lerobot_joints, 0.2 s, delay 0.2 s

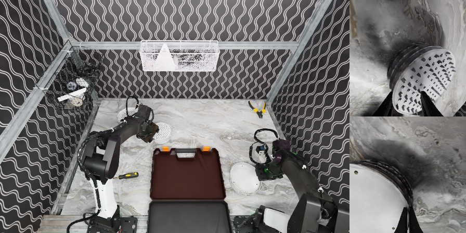R joints -17 69 39 -51 -5 -22, 202 -350 55, 17 4 -98, 9 -100 -3, 4. L joints -15 111 76 -30 12 -67, 427 157 57, 35 -30 -89, 67 -58 46, 40. Camera -123 48 879, 64 0 -77, 0 -100 0
{"right_j1.pos": -16.7, "right_j2.pos": 68.9, "right_j3.pos": 39.5, "right_j4.pos": -51.2, "right_j5.pos": -5.1, "right_j6.pos": -21.6, "right_grip.pos": 4, "left_j1.pos": -14.7, "left_j2.pos": 111.1, "left_j3.pos": 76.0, "left_j4.pos": -29.8, "left_j5.pos": 12.1, "left_j6.pos": -66.6, "left_grip.pos": 42}

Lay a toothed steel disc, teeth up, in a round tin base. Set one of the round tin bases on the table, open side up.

{"right_j1.pos": -17.0, "right_j2.pos": 68.4, "right_j3.pos": 42.3, "right_j4.pos": -54.9, "right_j5.pos": -4.1, "right_j6.pos": -21.5, "right_grip.pos": 0, "left_j1.pos": -12.0, "left_j2.pos": 104.7, "left_j3.pos": 60.4, "left_j4.pos": -11.4, "left_j5.pos": 17.6, "left_j6.pos": -66.6, "left_grip.pos": 30}
